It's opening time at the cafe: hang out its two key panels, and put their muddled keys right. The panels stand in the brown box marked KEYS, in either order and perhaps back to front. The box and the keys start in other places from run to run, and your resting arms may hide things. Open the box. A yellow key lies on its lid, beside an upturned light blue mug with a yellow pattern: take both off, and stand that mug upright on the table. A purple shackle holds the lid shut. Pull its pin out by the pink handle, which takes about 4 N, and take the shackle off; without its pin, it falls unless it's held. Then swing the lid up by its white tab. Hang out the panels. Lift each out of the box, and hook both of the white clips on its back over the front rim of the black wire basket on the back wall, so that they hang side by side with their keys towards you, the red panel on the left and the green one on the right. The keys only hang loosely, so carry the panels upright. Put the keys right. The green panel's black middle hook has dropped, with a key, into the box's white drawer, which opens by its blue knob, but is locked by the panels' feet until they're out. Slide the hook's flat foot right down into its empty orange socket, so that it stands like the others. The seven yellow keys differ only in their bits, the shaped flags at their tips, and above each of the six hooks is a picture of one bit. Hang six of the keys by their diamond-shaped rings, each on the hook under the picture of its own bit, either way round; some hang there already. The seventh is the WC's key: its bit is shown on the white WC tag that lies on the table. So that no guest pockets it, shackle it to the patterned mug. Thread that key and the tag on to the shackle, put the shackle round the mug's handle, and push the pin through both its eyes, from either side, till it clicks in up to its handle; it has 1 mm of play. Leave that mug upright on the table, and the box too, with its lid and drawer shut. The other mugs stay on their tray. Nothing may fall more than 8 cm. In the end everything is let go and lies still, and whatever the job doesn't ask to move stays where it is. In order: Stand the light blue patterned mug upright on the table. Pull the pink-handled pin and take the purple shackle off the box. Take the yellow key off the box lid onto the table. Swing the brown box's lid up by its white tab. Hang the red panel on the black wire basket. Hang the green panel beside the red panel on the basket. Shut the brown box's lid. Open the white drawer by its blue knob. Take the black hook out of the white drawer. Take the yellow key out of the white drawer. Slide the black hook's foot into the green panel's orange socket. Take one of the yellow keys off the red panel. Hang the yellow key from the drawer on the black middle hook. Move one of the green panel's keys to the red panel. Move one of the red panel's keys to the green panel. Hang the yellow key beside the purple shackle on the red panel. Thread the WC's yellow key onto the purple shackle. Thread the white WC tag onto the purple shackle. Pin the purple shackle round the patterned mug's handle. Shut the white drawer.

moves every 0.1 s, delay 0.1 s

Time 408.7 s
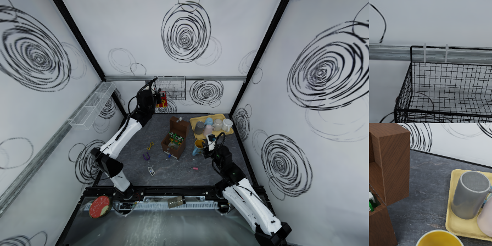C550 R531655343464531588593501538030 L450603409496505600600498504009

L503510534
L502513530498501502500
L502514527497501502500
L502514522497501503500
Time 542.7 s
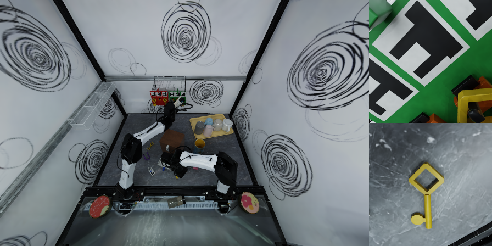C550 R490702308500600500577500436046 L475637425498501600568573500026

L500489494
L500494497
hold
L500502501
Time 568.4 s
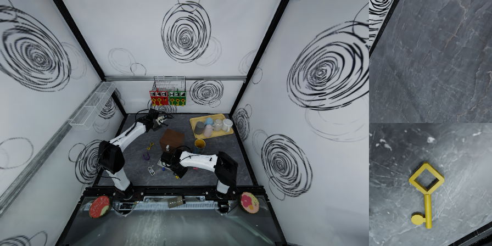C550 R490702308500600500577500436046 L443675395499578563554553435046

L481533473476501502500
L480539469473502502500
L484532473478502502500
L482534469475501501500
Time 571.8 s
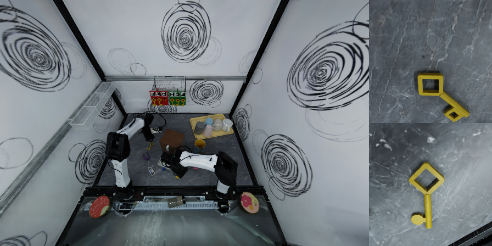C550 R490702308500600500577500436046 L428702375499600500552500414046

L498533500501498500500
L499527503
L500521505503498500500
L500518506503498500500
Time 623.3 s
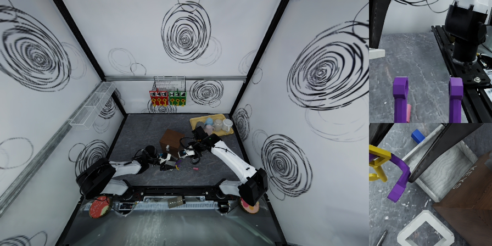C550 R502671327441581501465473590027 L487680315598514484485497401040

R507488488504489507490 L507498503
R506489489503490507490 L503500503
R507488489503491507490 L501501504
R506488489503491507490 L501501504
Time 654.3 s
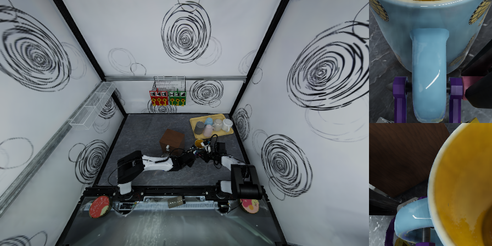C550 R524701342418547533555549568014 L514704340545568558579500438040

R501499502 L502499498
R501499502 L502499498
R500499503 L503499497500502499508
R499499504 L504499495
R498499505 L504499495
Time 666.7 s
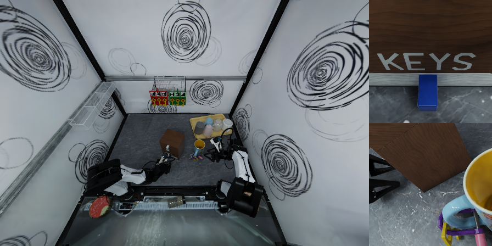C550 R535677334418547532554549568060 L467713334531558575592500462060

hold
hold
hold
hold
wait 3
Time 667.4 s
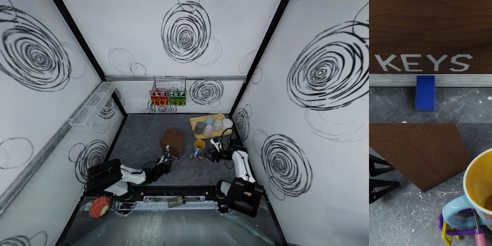C550 R535677334418547532554549568060 L467712334532558575592499462060

hold
hold
L498501500
L498501500
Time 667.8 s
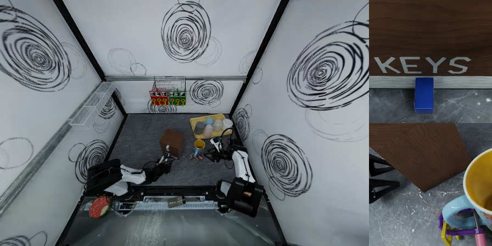C550 R535677334418547532554549568060 L467712335532557575592499462060

L498501500
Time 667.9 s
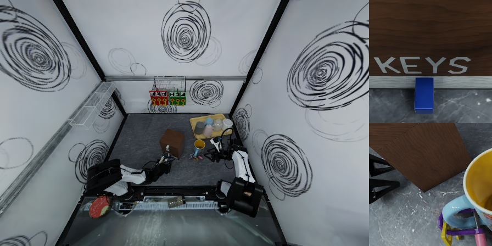C550 R535677334418547532554549568060 L467712335532557575592499462060

done
